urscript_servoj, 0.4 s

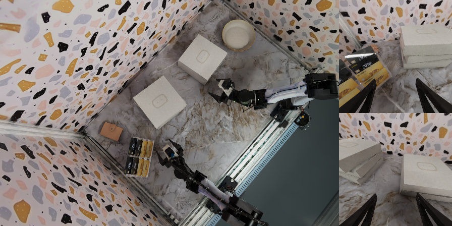R joints 40 95 34 37 30 9, 373 -105 111, 94 12 -33, 15 -99 6, 80. L joints 7 85 24 39 16 10, 389 298 109, 92 -18 -35, -21 -98 -5, 81. Camera 367 282 1164, 10 -13 -99, -79 -62 0
servoj([0.6931, 1.6577, 0.5990, 0.6479, 0.5200, 0.1551]) # right
rq_move(37) # right
servoj([0.1196, 1.4876, 0.4271, 0.6811, 0.2811, 0.1661]) # left
rq_move(36) # left

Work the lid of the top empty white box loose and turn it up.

servoj([0.8217, 1.7943, 0.8504, 0.4671, 0.5953, 0.2492]) # right
rq_move(38) # right
servoj([0.1651, 1.5982, 0.6302, 0.4807, 0.5962, 0.3148]) # left
rq_move(38) # left
